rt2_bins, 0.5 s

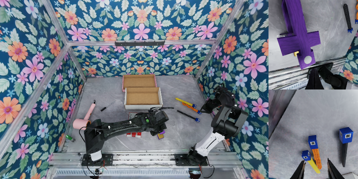R 333 -477 73, 15 14 -98, -69 72 -1, 41. L 159 -115 137, 15 -51 -85, 24 -81 53, 0. Camera -107 50 910, 61 1 -79, 0 -100 -2

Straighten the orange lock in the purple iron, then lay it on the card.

0 128 127 127 127 128 126 146 128 128 128 128 128 128 255
